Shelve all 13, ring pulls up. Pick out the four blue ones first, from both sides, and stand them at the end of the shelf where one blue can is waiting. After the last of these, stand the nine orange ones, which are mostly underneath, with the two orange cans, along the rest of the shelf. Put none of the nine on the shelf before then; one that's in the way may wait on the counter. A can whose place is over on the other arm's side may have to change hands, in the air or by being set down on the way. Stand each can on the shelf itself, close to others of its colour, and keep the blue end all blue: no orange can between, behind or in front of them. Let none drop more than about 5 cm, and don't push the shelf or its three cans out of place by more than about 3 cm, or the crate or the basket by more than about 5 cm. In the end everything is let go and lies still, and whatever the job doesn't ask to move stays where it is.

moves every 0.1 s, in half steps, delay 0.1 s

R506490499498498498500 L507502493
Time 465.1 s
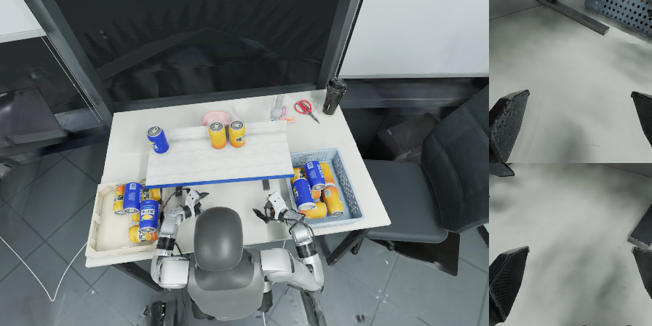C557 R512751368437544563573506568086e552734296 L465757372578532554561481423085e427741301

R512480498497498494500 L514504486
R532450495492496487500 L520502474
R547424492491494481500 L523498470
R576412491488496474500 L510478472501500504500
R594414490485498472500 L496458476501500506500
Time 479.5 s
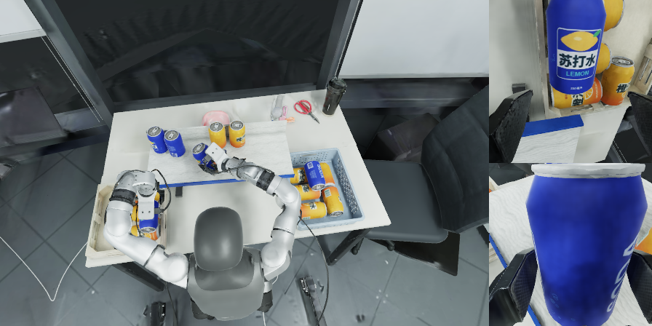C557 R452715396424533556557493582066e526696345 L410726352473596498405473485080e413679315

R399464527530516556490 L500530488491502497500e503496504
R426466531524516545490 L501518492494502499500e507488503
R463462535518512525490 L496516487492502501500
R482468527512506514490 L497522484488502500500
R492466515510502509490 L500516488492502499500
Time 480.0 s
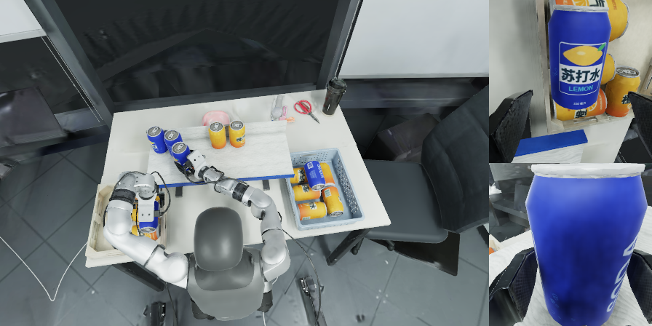C557 R436717401425509566566500575066e510708344 L410728351474597499404474485080e413678316

R492462503510498509490 L502514489492502499500
R489458496510496509490 L501508492494502499500
R489458494507496507490 L501506496
R491460495507496507490 L502504498
R491462495507496507490
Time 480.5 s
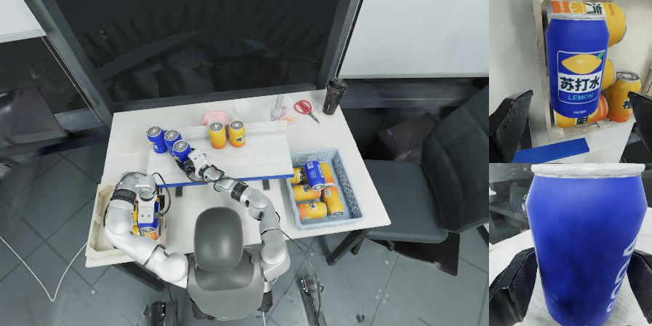C557 R436716402426507566566500575066e509708344 L409730350474596495404473488080e413679316

R493470497505498507490
R496478499505500503490
R498488498
R498494498
hold
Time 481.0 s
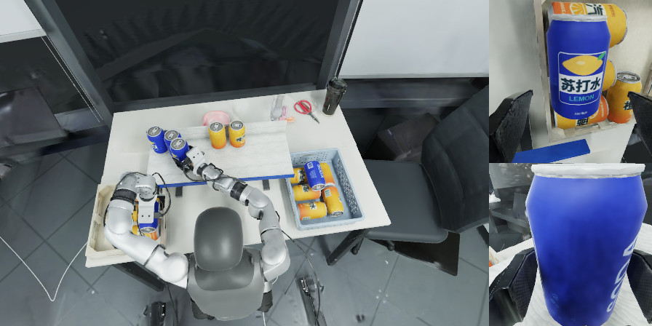C557 R435712401424504565565499576066e508707344 L410730350474596495404474488080e413679316

hold
hold
R500518500 L499508504499500506500
R500536498 L495520507500500512500
R498544498 L488544510499500520500
R498544500 L479564510500500524500
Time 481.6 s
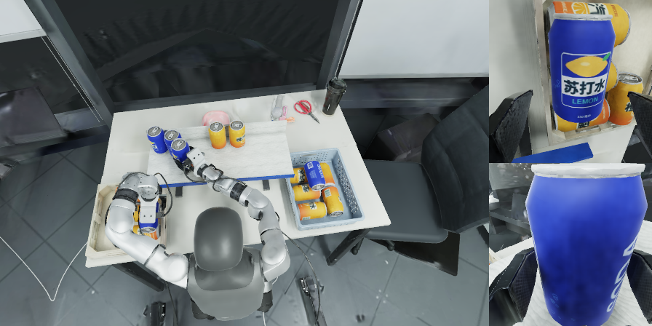C557 R435716402425504566566500575066e508708344 L410733350470595493406469487080e413681317

R498528500500498498515 L474568504503500520500
R500516500500498498515 L471562499506502511500
R503512493498498498513 L477544498505502505500
R508524488495500493500 L482530499505502503500
R513520482493498493500 L490514502503502504491
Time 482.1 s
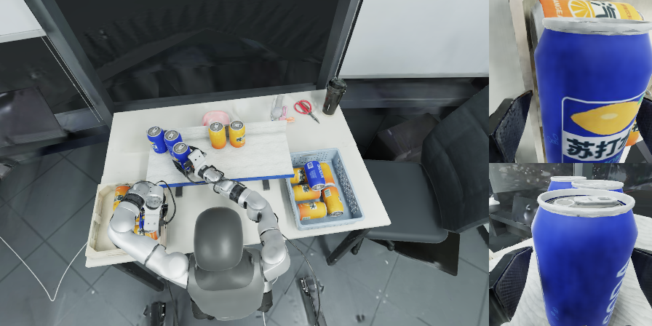C557 R436715402425500566566499575080e509710344 L405747350463593493408462487080e411686318

R518522475493498493500 L492504501502502502490
R523520468493498493500 L496500503500502502462
R526518459491498493500 L496498501500502502468
R543508452488496498500 L498500500500500502475
R560498447486496500500 L498500500500500500475
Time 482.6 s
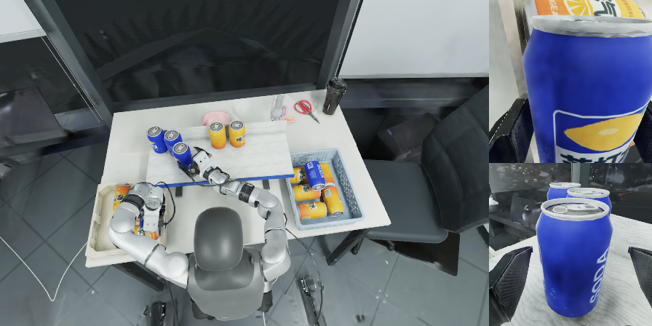C557 R443712398426501567567498574080e521708344 L405747350462592494409461488066e411686318

R585480453477496510500 L504490497500500500474
R600464457469496519500 L509478494
R615460471464496526500 L531450489503498493490
R616458477462496529500e597500449 L546426484504494489490
R624462487464502530500e587502441 L569416488509484468490
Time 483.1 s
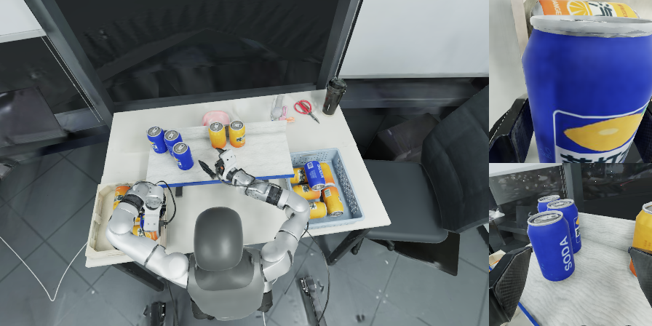C557 R469702393427501568567520571080e543705338 L408740349465593496408464486066e411683316

R629462495466504530500 L582418494508476450490
R624470500474508525500 L581422509512466437490e505468479
R609484498477508522500 L574424520513460431490e506472485
R603500497480510515500e529544453 L556432529512454429490
R609500498484514513500 L542440536512450425490
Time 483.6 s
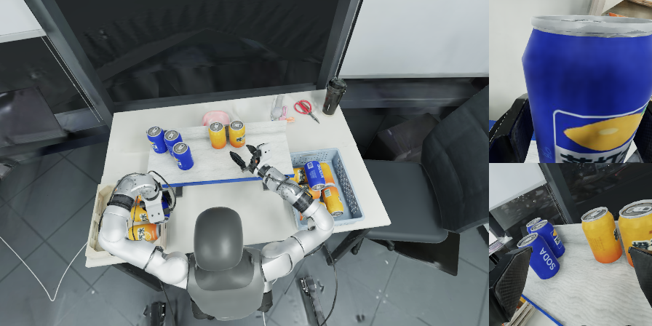C557 R495697393432501574566545560080e557705325 L423724351506600502408506461066e411678311

R627502497488520504500 L524440547514448427490
R636512491488522500500 L511438555516446428490
R641530483489524494500e527514431 L496442561515446431490
R640540477490526489500 L486444563517444432490
R636554467492526479500 L477446567517444432490
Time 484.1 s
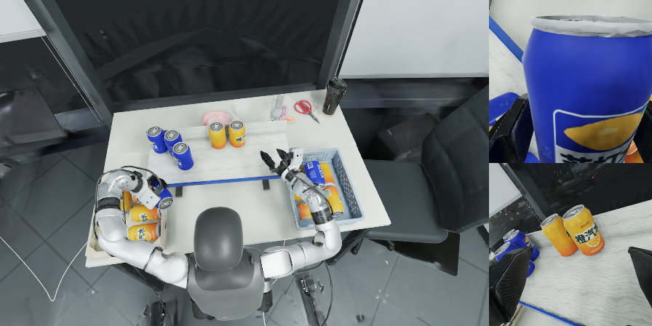C557 R524700392447506585576549543080e562712312 L424715361548585520444547432066e410681312

R632558462495526472500 L469444568517444434490
R624568453497524468500e504526426 L461446571517442432490
R619574448496524464500e498532427 L455444572519440434490
R613588438493524459500 L447446574519440432490
R607596434490522455500 L441448575517438432490
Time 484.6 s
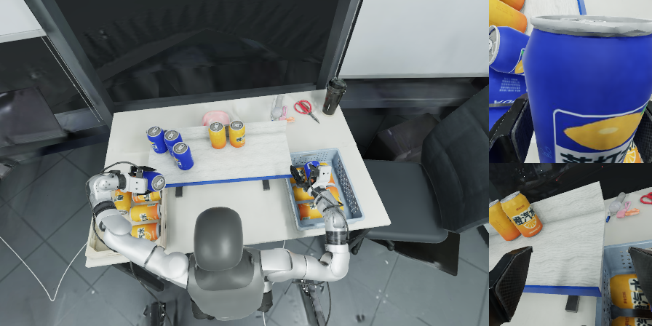C557 R552715383468516593591531526080e564716296 L416711374565558549503563422066e409689316

R596600433492520455500 L437450573517436430490
R588604435492518455500 L434450568515436431490
R567602454491512461500 L436460563512438429490
R549598476491508469500 L439468561509440430490
R524580498487504482500 L451476557507444430490
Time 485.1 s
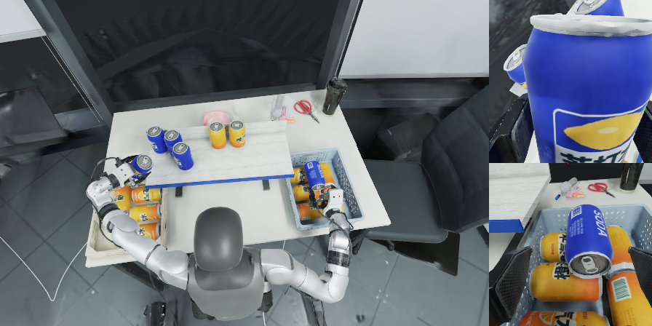C557 R569731374486521597599503514080e561721285 L404707388556524579564548440066e410696318

R510562509487502492500 L462484553504448428490
R501542504486502498500 L481492546504452428490e482504464
R501536492486502500500 L499494543505454430490e482506466
R502532486488500500500 L539492538508470450490
R499530484488500500500 L570484541512482465490
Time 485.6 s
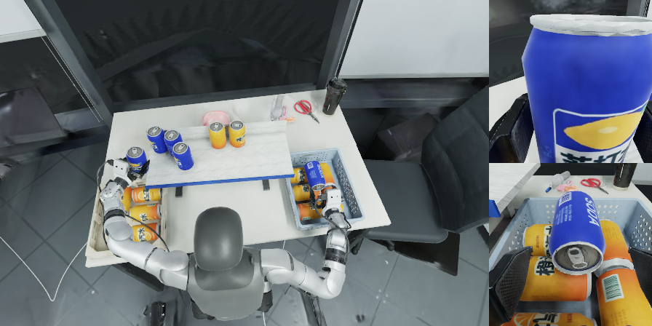C557 R570735376488522597599499512080e560723288 L402712398530506595595505470066e407698314

R502530486488500502500 L560488533512492484490
R502528486488500502500 L541488528511496494490
R500522488490500502500 L515478516512498500490
R501516492494500501500 L501472508511498502490e500510500
R499506496 L492468501511498502490e497508494
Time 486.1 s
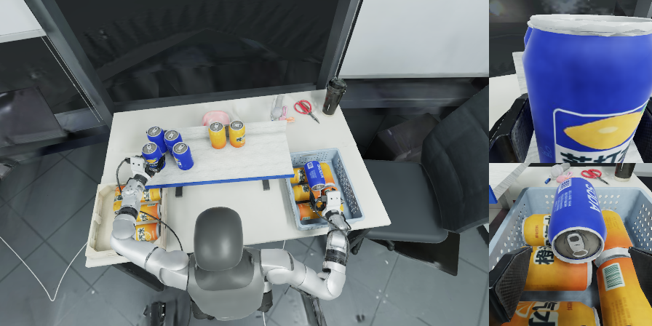C557 R571739375489527596599500512080e560723287 L411716403527504596596498473066e408700316

L494464503510500500490
L499456504514500500490
L496462503512500500490
L496474501510500500490
L498482500506500499490
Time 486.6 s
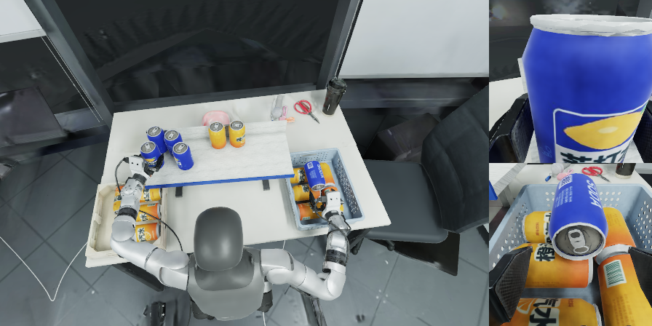C557 R570739375488527595599500512080e560723287 L411713403527501596596500473066e408701315

L498488500
hold
hold
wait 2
R500494514 L500516500
R500490526504502501500 L500532498502500500490
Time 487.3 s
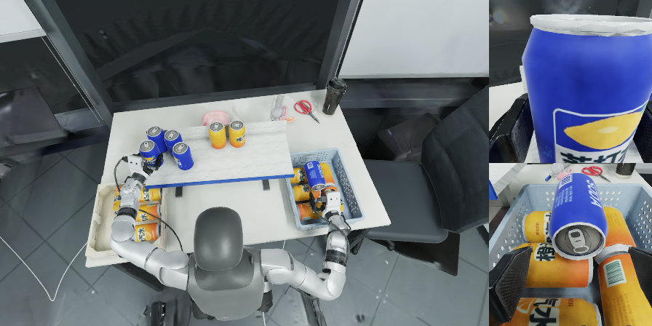C557 R570738375488527596599500513080e560723289 L411712404527500596596500473066e408701315

R496502549504500501500 L498540498
R490520562 L496536499
R491536566 L496518501502498502515
R492544562 L496510501502498500515
R495540545 L494508487498498500513e493512483
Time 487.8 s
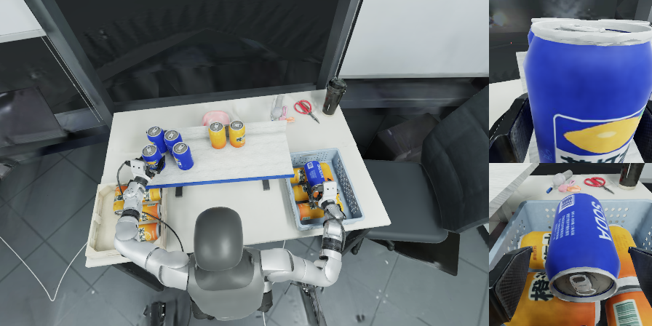C557 R568739388487523597599501513080e560726298 L411715404527495596596502473077e408704315

R495536531 L491526473492500499500e487510470
R496522515498500498491 L492522453492504503500
R495512507500498498491 L492516442496504503500
R494504503500498498463 L493522424504506510500
R494500503500498500467 L498528413511510514500
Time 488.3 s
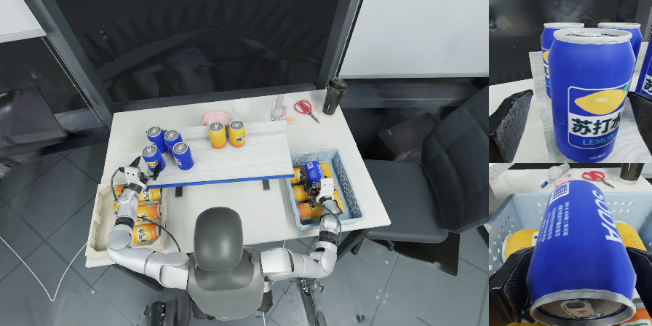C557 R568744392487524596599501513066e558727304 L406717393526496596596505474079e405705308

R496500503500500500475 L512528415525514526500
R496500503500500500475 L527526418537516536500
R496492499500500500474 L546522436544516545500
R497482494 L554518446545514549500
R500454478502498500490 L556514460538510546500e508542499
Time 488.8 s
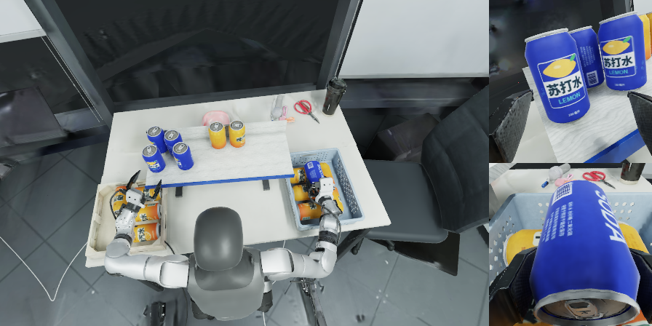C557 R568744391488525596599500512066e559726302 L412717379539475589589537472079e404709302

R506428463 L553516467531508541500e508534497
R487382460516494510490 L549510476526504534500
R464338469531490517490 L544504483525502530500
R423332490541482528490 L544510485521502527500
R397346505542478534490 L544510487519500527500
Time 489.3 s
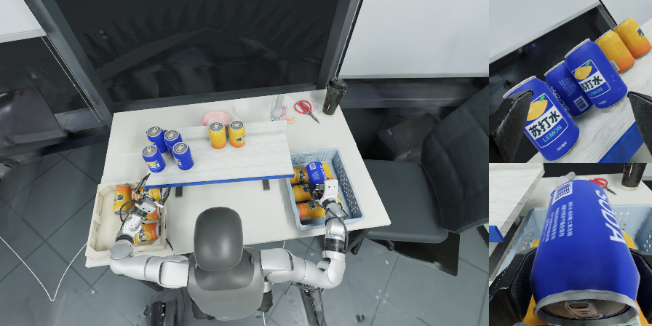C557 R564726383483519597598507516066e561723295 L423715374549464579575564482079e405713303

R371370507538472536490 L552504485523498531500
R364390500532468535490 L560500486526498534500
R356410488526462532490 L575490486537496538500
R351424480521460531490e476532540 L585484486542494544500
R345444469515456528490e472536539 L595482486546490545505
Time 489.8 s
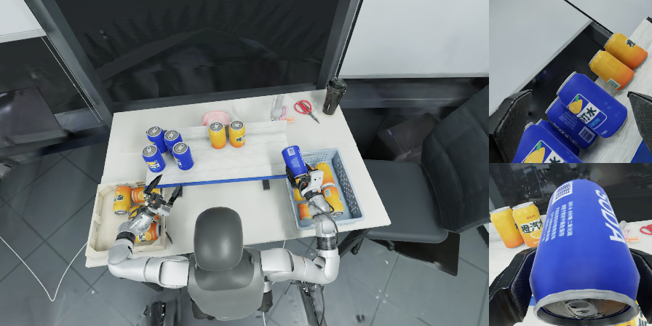C557 R535705384459493591588525541066e559727300 L436711371558458570556583502079e405713301

R342456464512456526490 L597478488546490545505e500512488
R341478456510454521490 L602482489546488543500
R340492452507454519490 L604484491544486543500
R358504451505462515490 L612490491544486545500
R375508454506470513490 L619494494542484546500
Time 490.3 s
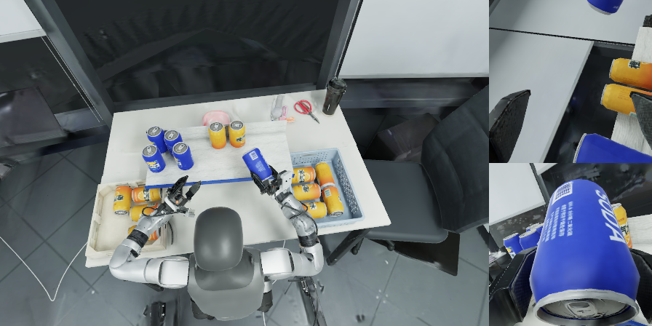C557 R502702376435481574566535567066e551734307 L459705369569457558526590536083e406716302

R413508466506482509490 L611502500535486539500
R441502475507492505490 L604510503528486534500
R471494485507498503490 L574512508516490524500
R484486488505498505490 L552510508506494513500
R493484493505498505490 L525512504
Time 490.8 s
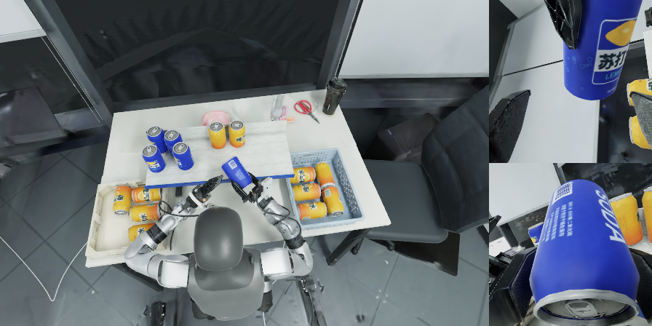C557 R490706372431481570561535571066e545739308 L478703370575462554502583556083e412722310

R495484495505496507490 L512512500
R495484493505496507490 L504512499
R495482495505496507490 L504510497
R497486496503498506490 L504510497
R498492498 L503508495
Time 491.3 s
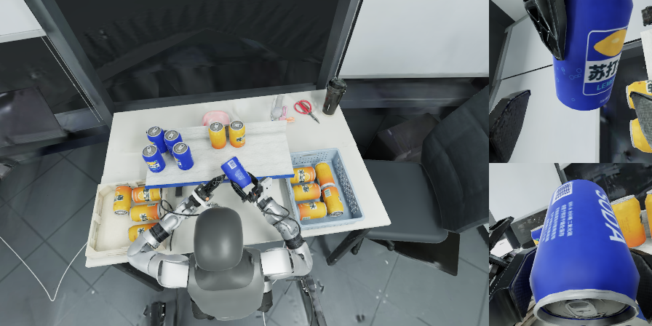C557 R490704371431478569560536572066e545739308 L479703371575463555501583556083e413723311

R498496498 L503506495
L504504497
hold
hold
hold
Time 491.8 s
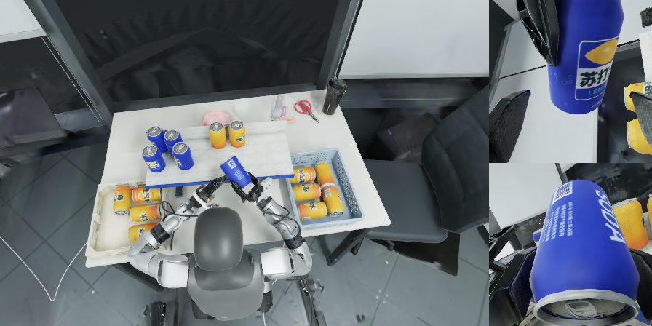C557 R490704371431477568559536572066e545739308 L480704371574463555502584555083e414724313

hold
L512492508
L525486516502500502500
L544474533
L552472546
L546478543
L530490536
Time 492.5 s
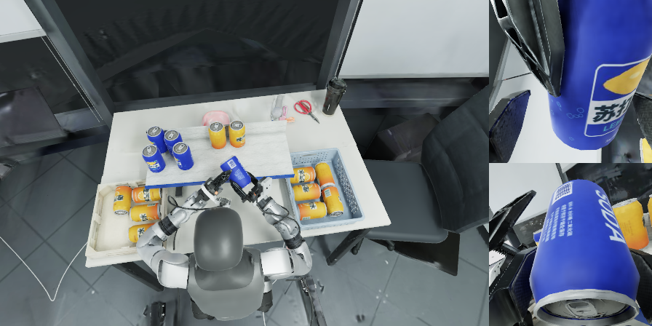C557 R490704371431477568559536572066e545739308 L489698376575461553503583556083e419724319

L514498522498498502460
L506498511500498500460
L501498504500500500468
L500498502500500500475
L500498502500500500475
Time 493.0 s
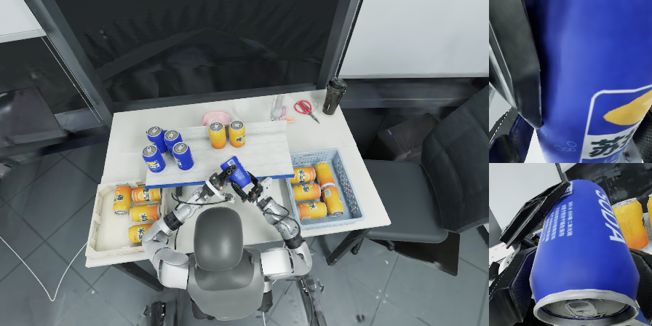C557 R490704371431477569559536572066e545739308 L491698379575462555502583555066e422724323

L500496502500500500475
hold
hold
hold
hold
R500500498500500498515 L489506508497498496490
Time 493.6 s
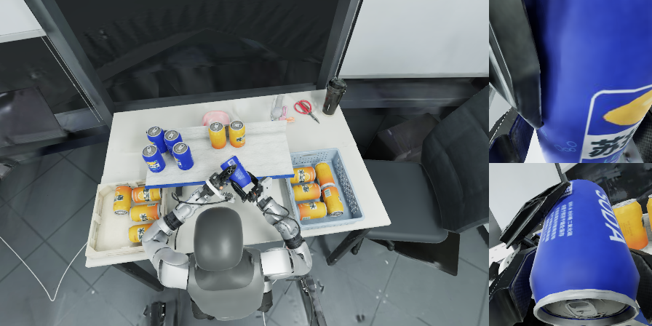C557 R490704371431477569559536572066e545739308 L491698379575463554501583555066e422724322

R500500498500500498516 L478512514494498491490
R514500489500500500513 L453520522477494473490
R530504485 L433518523466490457490
R552504471 L414502516456488442490
R564502461 L410482507455488437490
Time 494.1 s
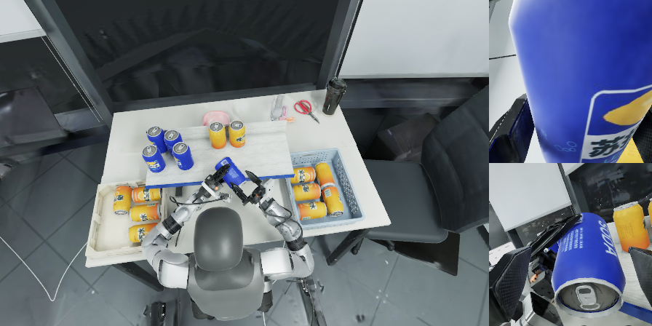C557 R493703368430475567558536573080e547738303 L481706383564464567514592536066e420728317

R578500459507502493500 L408466495457490434490
R585500462516500489500 L407462491455490437490
R597504476525498480500 L406460485457490438490
R607512486528496475500 L408458483457492438490
R609520506533496464500 L408464483458494440490
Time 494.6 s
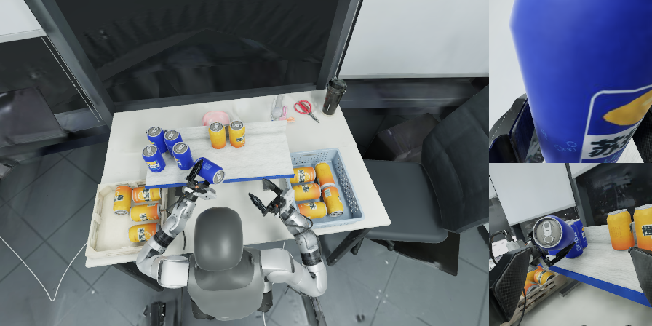C557 R510702359425472560557521580080e554733292 L461703383540470587553585505066e417731307

R609528518536496458500 L408468483458494440490
R594534541537498445500 L410480485458496440490
R582540555536498437500 L411488489458496440490
R562546571530498426500 L412504494456496440490
R549554577523500421500 L415516498454498441490
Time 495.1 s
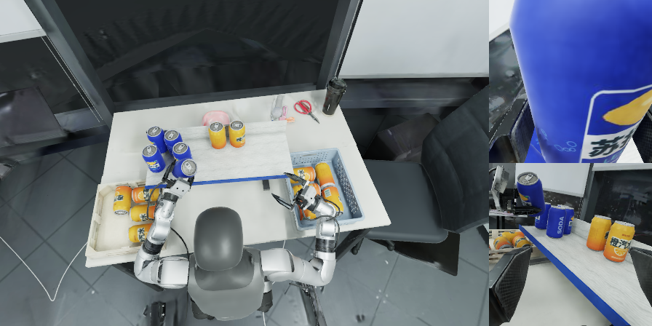C557 R527706366413486547548472583080e558727301 L441702381526489596585551483066e416732303

R537558579514502416500 L420538507453500439490e508506511
R533562578508504414500 L423552515453500439490e509502517
R536566569497506411495 L445560525461500448490
R541568562491508410495 L468558530469502459490
R551574548481510412495e502428538 L495542529484504476490
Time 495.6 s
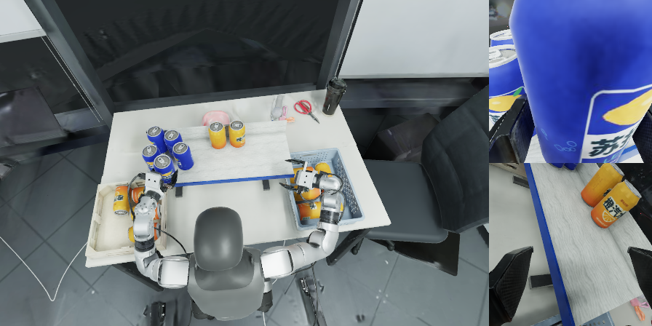C557 R531714382419537545516440579076e559715318 L426714385524512596597504475066e418733305

R559576539475512413500e499432533 L506526525494502491490
R576582520467516414500 L513508516
R585584508462516419500 L510494509507502503490
R602584489457520424500 L505486503507502505490
R610582480456520428500 L504484501507502505490
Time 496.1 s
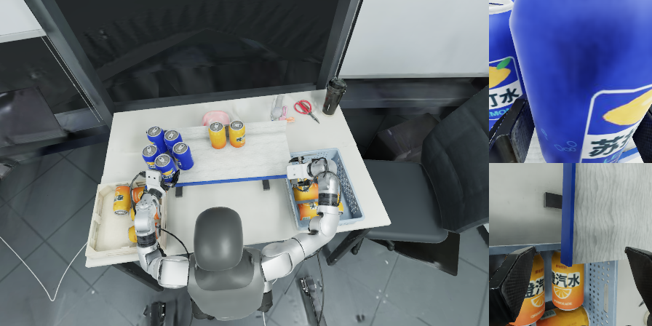C557 R544729386460585535486457589074e557704326 L427719388526515595597496474066e419734307

R605580470457520436500 L506486501507502505490
R594572470460520444500e487484516 L504486501507500505490
R567558479471516462500e492488512 L504486501505500503490
R545548488484514478500 L502490500
R527530493494510491500 L502496500
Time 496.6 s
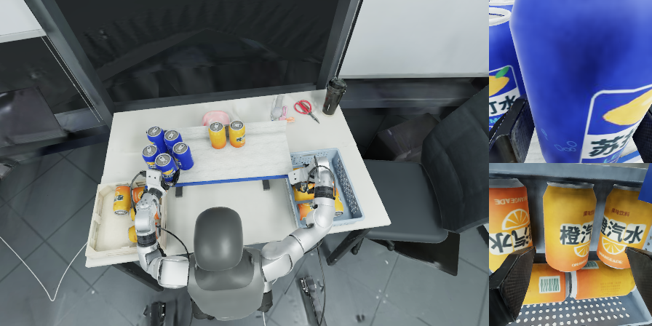C557 R559743381496599513482487598074e555701330 L428717388526513596596499474066e419734307

R516512499499508496500
R512502500502508498500
R512500502502508500500
R512498502502508500500
R514498502502508500500
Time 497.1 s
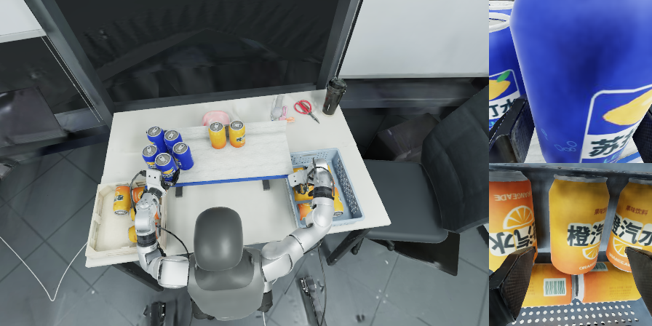C557 R560745381497599511483488598074e554702330 L428717388526513596597499474066e419733307

R509498503
R507498503
R504498501
hold
hold
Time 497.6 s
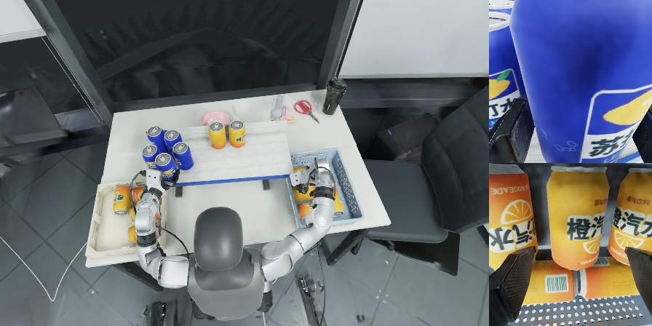C557 R561744381498599512485488598074e554702330 L428717388526513596597499474066e419734307

hold
R500516502 L501518508498500502490
R503532504 L505534515494502503490
R505562503500504500500 L503540520
R504582501498504498500 L501536516
R501578504 L502518510500498500514
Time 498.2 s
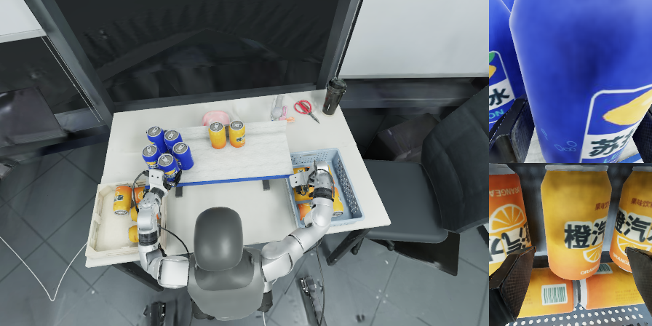C557 R561753382498599513487487598074e553704331 L428723391527516595596499473066e420734307

R499566506 L499506504500498500513
R501548504 L496502490498498500511
R502536502 L492512477494500499500
R502518500 L485508456494498499500
R502508498 L484500442
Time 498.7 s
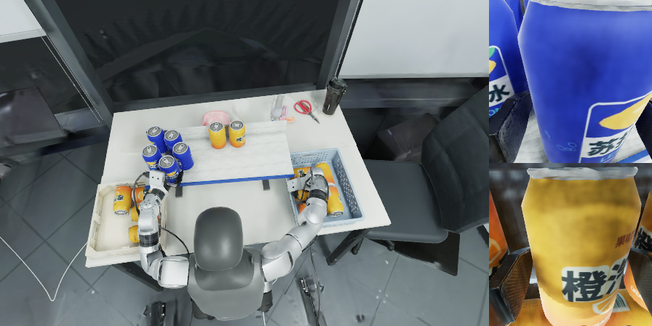C557 R560763383498599513488487598074e550708334 L427722388525515596597500474077e419735304

R500502498500498498465 L471494422494500501500
R500502498498498498465 L458492408494500501500
R500502498500500500475 L415504417483494505500
R502504498498500500475 L384512434473490509500
R502492498500500500474 L355528459459482511500
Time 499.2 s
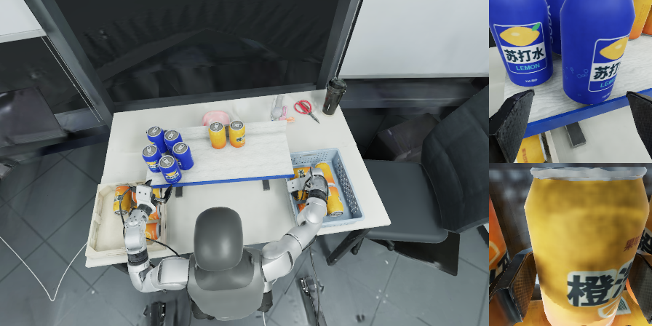C557 R560763383499599513487487598066e550708333 L415721372523523595597504476077e414731293

R503484495 L349546470452476506500
R505458495 L349560468446470503500
R508436497 L351572460441464500500
R510418498 L366582447439462496500
R506412501507500505490 L374590436438460494500
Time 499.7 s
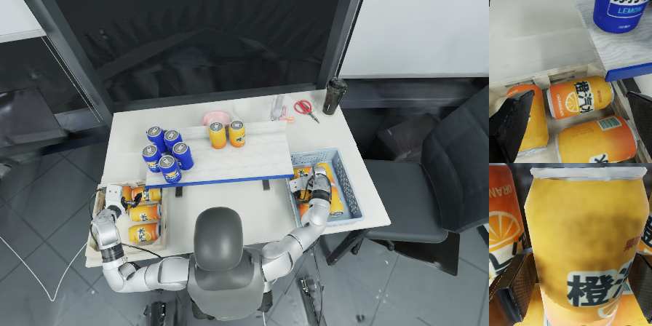C557 R563755380500599510488490599066e553705331 L386729366505555583600503492077e405716292

R504394512516502510490 L398590436442462491500
R505382517525504514490e513446484 L415586441448462490500
R499370533538506522490e510444486 L447570464462474492500
R496372539543508525490 L468558479475482496500
R488382551551512536490 L483536485486490498500
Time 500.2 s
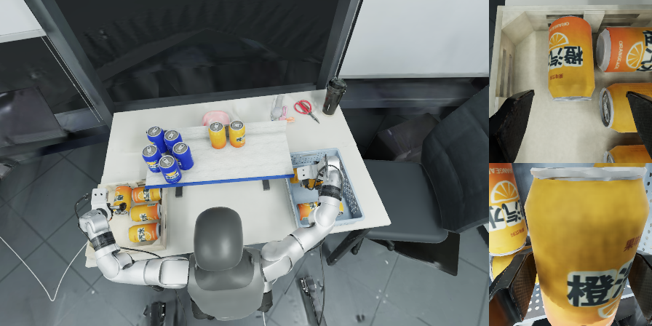C557 R565730385492595529494470595066e556696328 L372742360494576564600499510077e403709297

R486382559560518543490 L487522484492492499500
R480392564567522550490 L487512484494494499500
R474400565570526553490 L489508486494494499500
R464416563566526558490 L489510486494494499500
R458418562565528562490 L491508485496494499500
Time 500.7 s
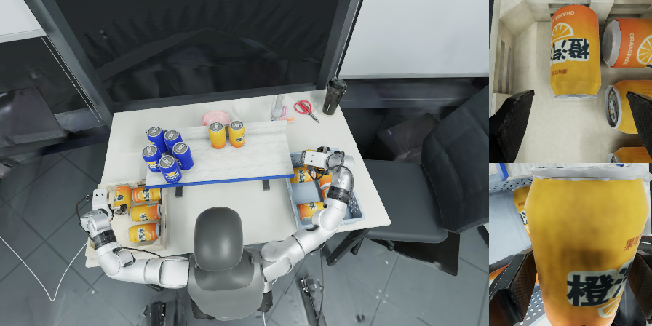C557 R562714397474569567525437574066e558695325 L371744359493578562599500511077e403709299

R453424559561530565490 L492506487
R452428555558532565490 L495502493
R452438553552532566490
R450442551548534567490
R444456552540534568490
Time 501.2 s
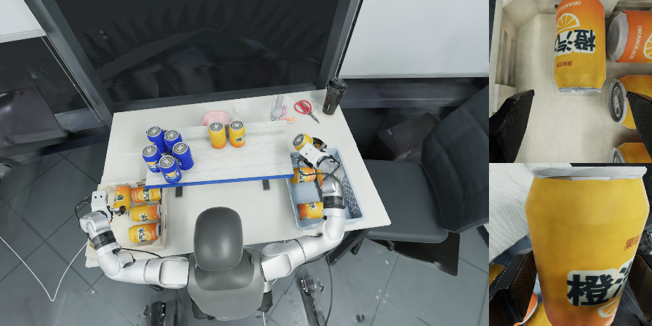C557 R552708409472529591569440540066e559702322 L371745358493579561599499513077e403709298

R444462552536536569490
R438472555530534572490
R439480559524534573490
R434486568520532570490
R436490576515530566490
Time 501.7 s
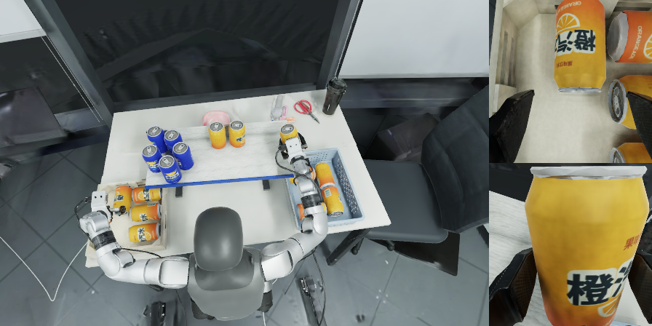C557 R536711422489506599597481513066e550713330 L371745358493579561599499513077e403709298

R461494569513520542490
R484492560512512522490
R508482537513508504490
R502480524510502500490
R498470511512498498490
